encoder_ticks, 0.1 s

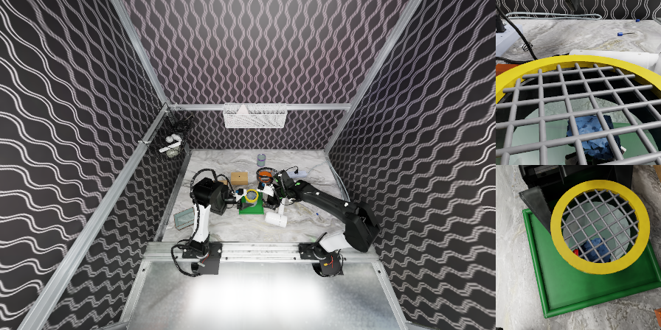R joints 39 85 59 -33 -22 -31, 242 -32 129, 14 59 -80, 97 -25 -2, 93. L joints -18 124 29 77 65 16, 277 49 45, 9 -99 -13, -100 -9 -1, 70. Camera -126 58 887, 63 1 -78, 1 -100 -1
2488,3013,2714,1668,1792,1696,93,1843,3455,2380,2925,2792,2233,70

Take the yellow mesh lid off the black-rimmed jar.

2494,3047,2771,1667,1777,1691,93,1843,3455,2380,2925,2792,2233,60
